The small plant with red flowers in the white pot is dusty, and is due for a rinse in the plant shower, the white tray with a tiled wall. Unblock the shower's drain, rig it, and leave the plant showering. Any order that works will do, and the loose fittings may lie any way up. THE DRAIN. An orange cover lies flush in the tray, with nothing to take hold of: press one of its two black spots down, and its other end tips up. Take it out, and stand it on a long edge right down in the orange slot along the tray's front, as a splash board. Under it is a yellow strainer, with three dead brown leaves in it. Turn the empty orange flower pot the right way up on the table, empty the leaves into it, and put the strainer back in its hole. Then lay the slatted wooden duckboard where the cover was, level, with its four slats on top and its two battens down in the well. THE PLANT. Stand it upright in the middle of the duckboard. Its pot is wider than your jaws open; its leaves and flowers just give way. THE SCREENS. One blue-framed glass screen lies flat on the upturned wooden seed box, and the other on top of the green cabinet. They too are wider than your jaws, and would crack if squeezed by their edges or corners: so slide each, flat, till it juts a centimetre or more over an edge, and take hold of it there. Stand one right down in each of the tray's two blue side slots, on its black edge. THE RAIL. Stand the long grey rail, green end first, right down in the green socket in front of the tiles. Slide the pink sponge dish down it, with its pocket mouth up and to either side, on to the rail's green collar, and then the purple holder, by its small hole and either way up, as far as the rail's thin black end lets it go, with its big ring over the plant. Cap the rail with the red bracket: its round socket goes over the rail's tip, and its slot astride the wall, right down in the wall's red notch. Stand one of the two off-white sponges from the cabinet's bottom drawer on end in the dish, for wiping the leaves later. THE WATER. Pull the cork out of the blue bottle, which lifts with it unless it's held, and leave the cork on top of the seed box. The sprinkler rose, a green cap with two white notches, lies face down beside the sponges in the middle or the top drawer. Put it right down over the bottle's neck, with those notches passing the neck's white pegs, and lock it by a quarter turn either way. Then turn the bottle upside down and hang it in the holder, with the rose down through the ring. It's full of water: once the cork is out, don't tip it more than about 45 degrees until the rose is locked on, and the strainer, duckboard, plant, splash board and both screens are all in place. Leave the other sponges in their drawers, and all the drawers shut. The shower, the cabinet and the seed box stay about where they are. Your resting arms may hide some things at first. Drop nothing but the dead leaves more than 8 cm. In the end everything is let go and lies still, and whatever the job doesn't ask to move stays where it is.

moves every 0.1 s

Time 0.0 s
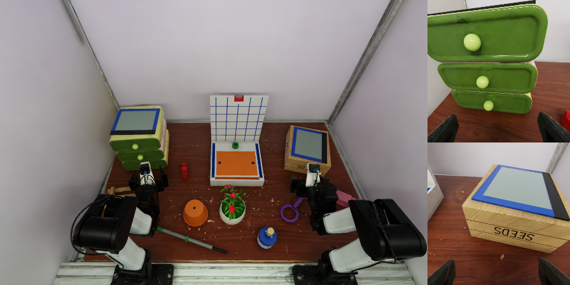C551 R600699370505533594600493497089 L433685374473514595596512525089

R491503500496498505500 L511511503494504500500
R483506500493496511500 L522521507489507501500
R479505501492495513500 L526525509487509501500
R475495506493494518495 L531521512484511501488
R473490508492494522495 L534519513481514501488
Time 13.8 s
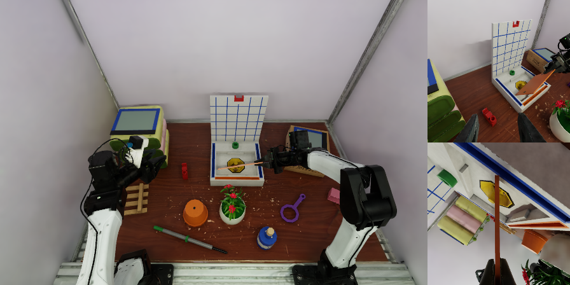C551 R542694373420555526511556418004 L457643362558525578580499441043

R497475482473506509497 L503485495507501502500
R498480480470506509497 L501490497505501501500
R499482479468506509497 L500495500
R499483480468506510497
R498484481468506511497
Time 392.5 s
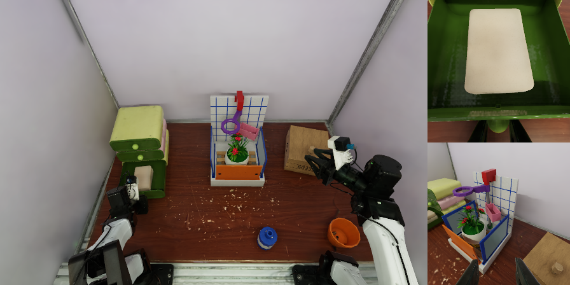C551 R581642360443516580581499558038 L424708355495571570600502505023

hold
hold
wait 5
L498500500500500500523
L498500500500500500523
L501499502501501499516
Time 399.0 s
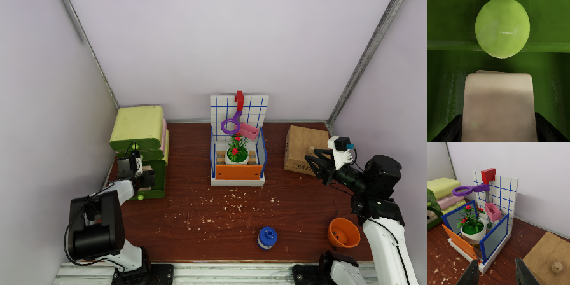C551 R581642360443516580581499558038 L422707378489580560599506509076

L500501499500501500487
hold
hold
hold
hold
hold
L501501499
L501501499
L501501499
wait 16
L501491491497499499500
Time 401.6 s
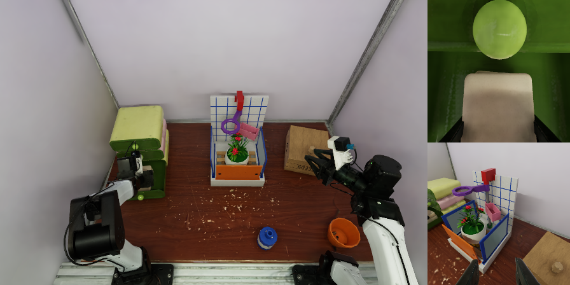C551 R581642360443516580581499558038 L422707378490580560599506509063

L502481482494499499500
L502465481496499499500
L501451486
L499458495
L507466488504498498500
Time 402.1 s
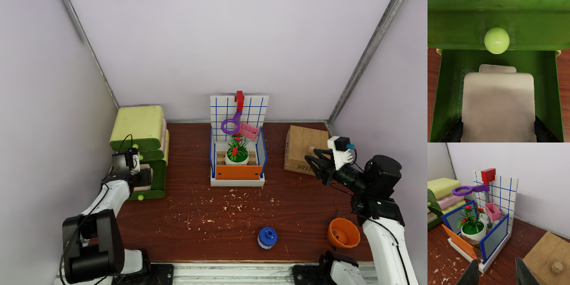C551 R581642360443516580581499558038 L423696373490581557599506508063

L515474478504497496500
L517475476505497496500
R492500502497497501500 L525477476509498495500
R483500503495495503500 L530482477511498495500
R479500504493494504500 L532487477511498495500
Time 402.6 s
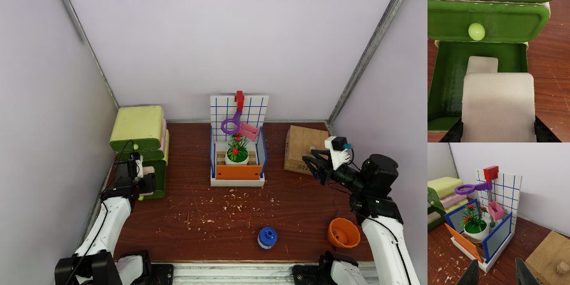C551 R578644360440518578579503561038 L433688363495576565600500507063

R477495505493493504500 L532480488515499496500
R477490506493493504500 L530473498519500496500
R480489506494494504500 L524474504518499497500
R479491505494494504505 L524469509520500497500
R478492505493494504505 L526465512522501496500
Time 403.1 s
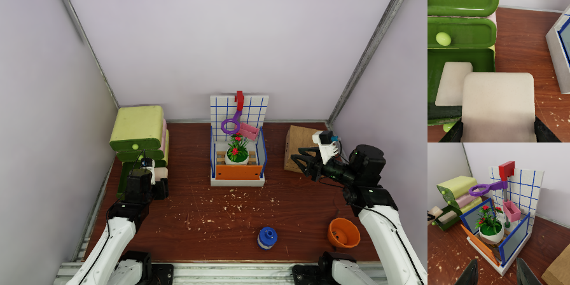C551 R568645362431522569572512568041 L447682359504564576600496498063

R479491505494494504500 L525466512521501496500
R478490506494494504500 L526463512522502495500
R478490505494494503500 L527460514523502495500
R477490505494494503500 L529460513523502494500
R476490506494494503507 L531458513523502494500
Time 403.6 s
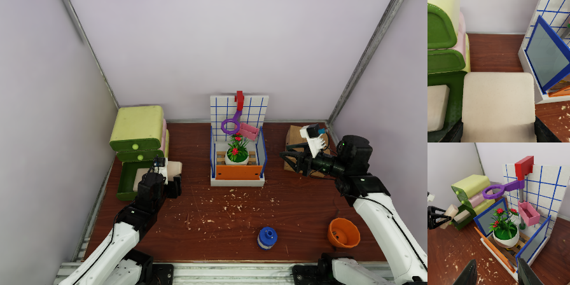C551 R559644364424524561565520573042 L460675361514550586599494487063

R476492506494494504507 L531459513522502493500
R475492507494494504500 L533460514522502493500
R483492506496496503500 L521467511518500493500
R482489506496496503500 L522467511517500493500
R480488506496495503500 L526465510518501494500
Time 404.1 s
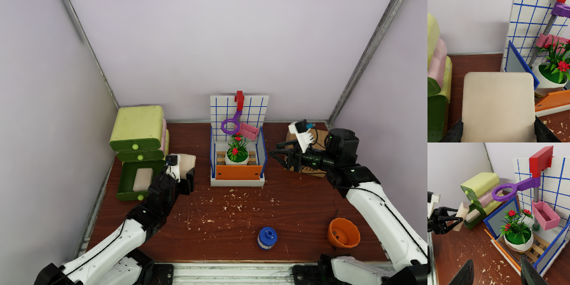C551 R549644366418526552558529576049 L475666363525532592597492477063

R474488507495493503500 L535464510519502494500
R481492505496495502500 L525467508517501495500
R482493504496495503500 L523462509518500494500
R480492503495494504500 L525456509520499494500
R475489504495492504500 L534456509520501494500
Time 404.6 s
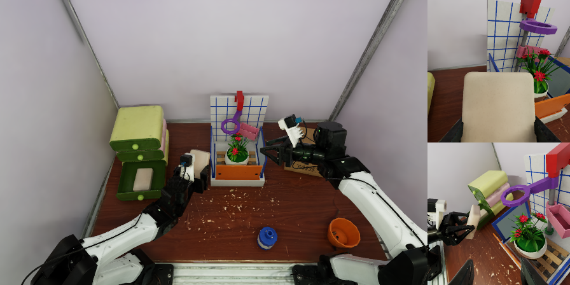C551 R541644368414526544552536578049 L489663364532520593595495468063

R473489504494491505500 L538452509522501493500
R475489503494491505500 L535445511523499491500
R477490501494491505500 L531444510523498490500
R483490500496493504500 L520450507519497490500
R485492500497494504500 L516457505515497491500
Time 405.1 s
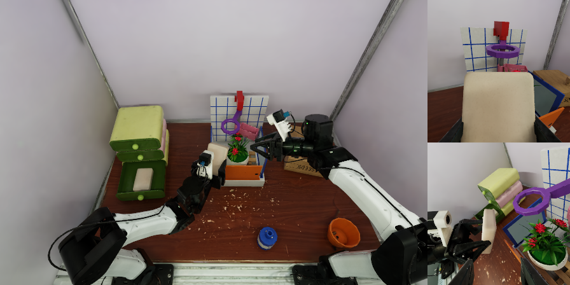C551 R533643370410526535543543579049 L504656365537503593593498464063

R486492500498495503500 L514464504512498492500
R486492501498495503500 L516469504510498493500
R487491502499495503500 L514474504509499494500
R489491502500495503500 L512476503508499494500
R490491502501496502500 L509477503507499494500
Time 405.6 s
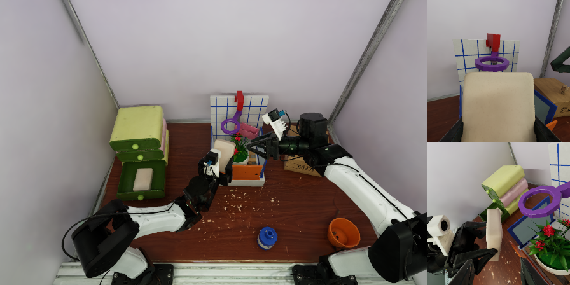C551 R529644370409526531540547579049 L510652366537496593593498462063

R490491501501496502500 L509477502507499494500
R490491501501496502500 L509478502507499495500
R490491502501496502500 L509479502506498495500
R491492502501497502500 L508480502506498495500
R492493501501497502500 L505481502505498495500
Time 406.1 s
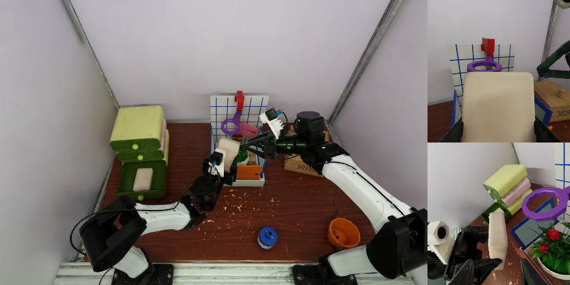C551 R527644370408525529538548579049 L513651366538493592592499462063

R494492501501497502500 L502482502504498495500
R495492502501498502500 L500482502504498495500
R495492502502498502500 L500482502504499495500
R495492502502498502500 L500483502504499496500
R496493501502498502500 L500483502504499496500
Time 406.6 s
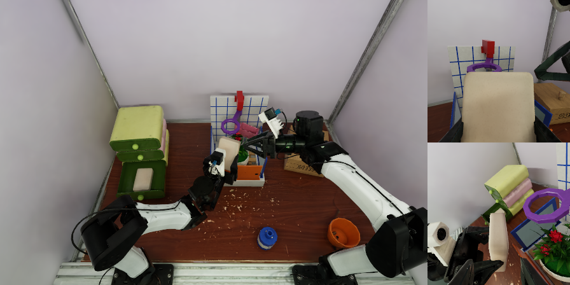C551 R527643370407525529537548579049 L513650366538492592593498462063

R497494501 L500486502503499496500
R499496500 L500491501502499497500
R499498500 L499497501
L500500500
hold
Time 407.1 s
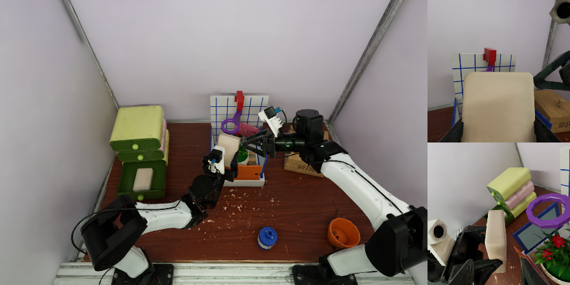C551 R526642371407523528535548580049 L513646366536487593593496463063

hold
L501502500
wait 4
R493502504502501499500
R487503507504502498500
R488503508504502498500
R489502508504502498500
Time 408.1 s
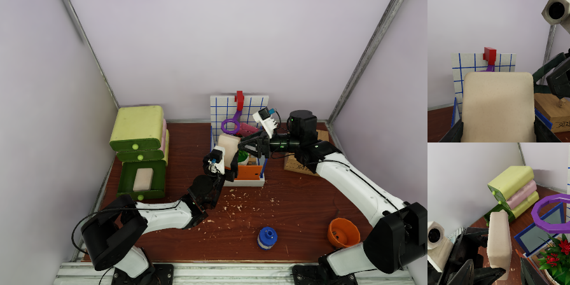C551 R522643371407524527535547581049 L513646366536488593593496463063

R490499508504503498500
R489498507505502498500
R492499506504502499500
R494500507503502499500
R495501507503502499500
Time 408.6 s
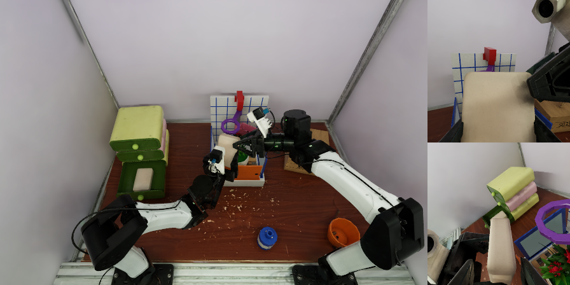C551 R518643372407524527535544582049 L513646366536488593593496463063

R494501506502502499500
R494501506
R494501506
R495500506
R497499505
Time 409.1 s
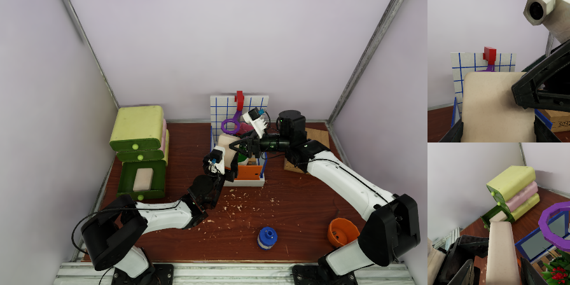C551 R515645373407525527535544583049 L513646366536488593593496463063

R500498505
R501497504
R501498504
R501498504
R501498503
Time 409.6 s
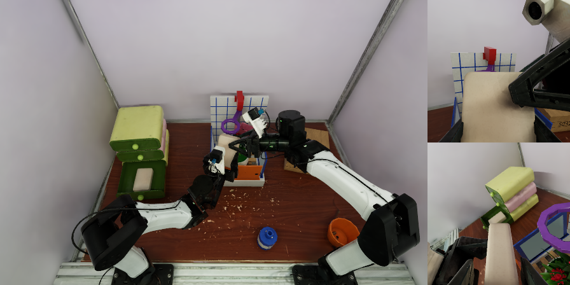C551 R515644373407525528536543583049 L513646366536488593593496463063

R501498502
hold
R500499500500500500472
R500500500500500500472
R500500500500500500486
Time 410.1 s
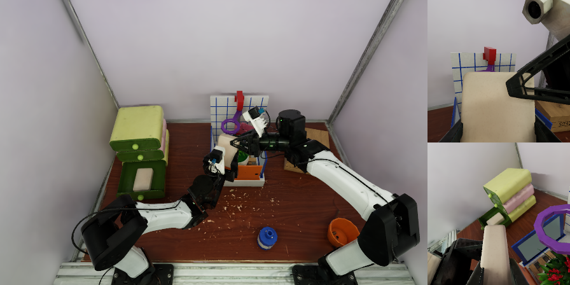C551 R515644374408525530538542582023 L513646366536488593593496463063

hold
hold
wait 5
L500500500500500500525
L500500500500500500525
L500500500500500500513
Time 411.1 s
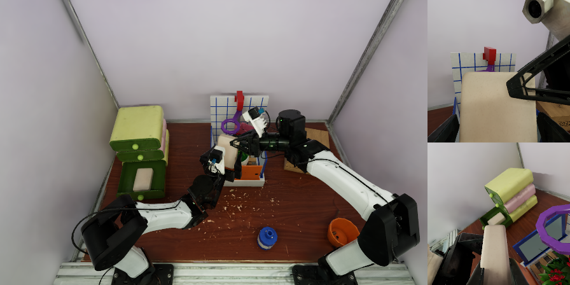C551 R515644374407524529537542583022 L513646366536488593593496463087

hold
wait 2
L494502486
L489505472
L487505472
L474507478498497501500
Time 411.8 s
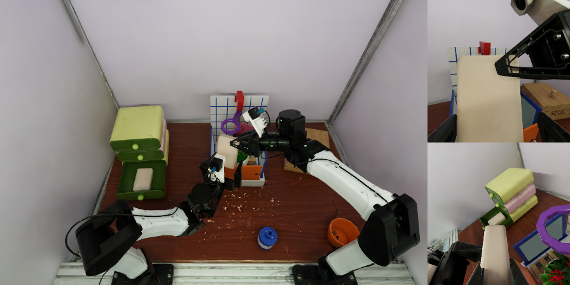C551 R515644374407524529537542583022 L513649359539490591592497460087

L464511486496494503500
L462518487494494505500
R512493501503500499500 L461526493491495507495
R524485501507500497500 L461533498488496508495
R533478499510500496500 L459539501486496509500
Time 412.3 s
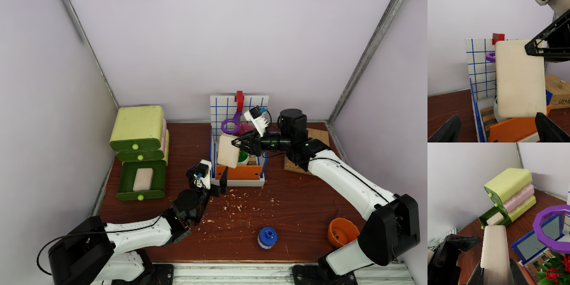C551 R518643375408525530538540583022 L500654356535498594594499465083

R529479497509500497500 L471533500488498507500
R525477495509498498500 L472534498488499507493
R523478497509498498500 L469536498487499507493
R526479500510498498500 L460539497486497507500
R521485499507498499500 L471529497490498505500
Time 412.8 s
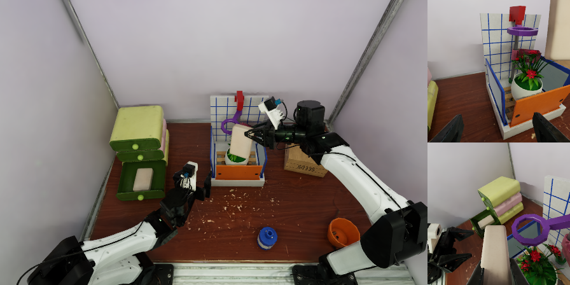C551 R528635379410524535541530586022 L487663357531512594595502468077

R520487501507498499500 L473531495489498504492
R520486503508498499500 L471535494487498505492
R524483508510499499500 L461539493485496505500
R519489506507499499500 L471530493489497503500
R518495510506499498500 L473532490487498503493
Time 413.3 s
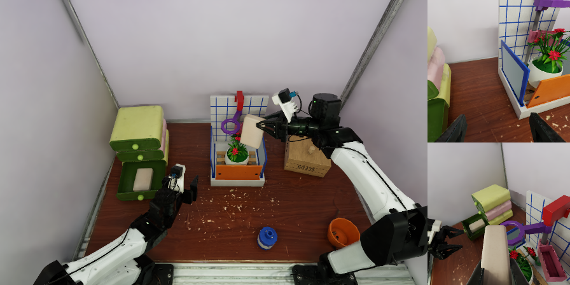C551 R537629382411521540544520588022 L477670357526524593596503472070

R517501514505499498500 L471536489486498503493
R520502519505500497500 L462537488484496503500
R522503524507501497500 L460537486484495502491
R521502526509501498500 L462538484483496502491
R517502525509500498500 L465539483483496502495
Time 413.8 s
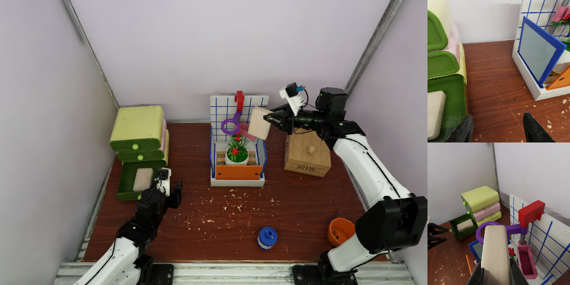C551 R544628391412521544547512588022 L463678356520537591598501478055

R513504527511500498500 L464536482484496502489
R509504530513501498500 L462533482485496503489
R507505529514501498500 L464528483487496503494
R500509526511501499500 L466528484488496504500
R495513524508501499500 L467528485489497505500
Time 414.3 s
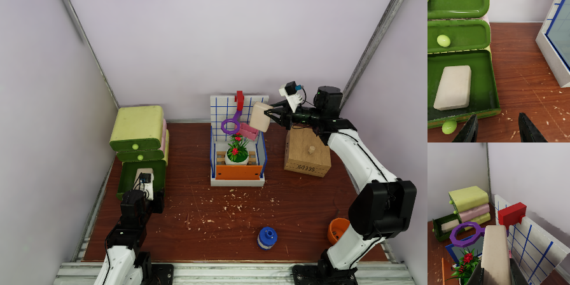C551 R548632403414517547548501588022 L444687352508551585600500491045

R491517523505501499500 L464527487489496506500
R490518519 L464530488489495505500
R487517514501500499500 L467534488489495504500
R487513510 L469536488489494503500
R492507507 L480526491493497502500
